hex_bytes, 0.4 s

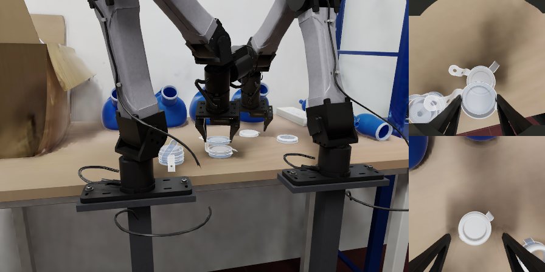R 147 247 1018, 7 91 40, 99 -2 -13, 90. L 34 219 795, 3 92 39, 100 0 -9, 60. Camera 276, 0 26 96, 100 0 0

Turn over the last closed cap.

8128038017FE8107FE0617FD8008027FF7FC804743
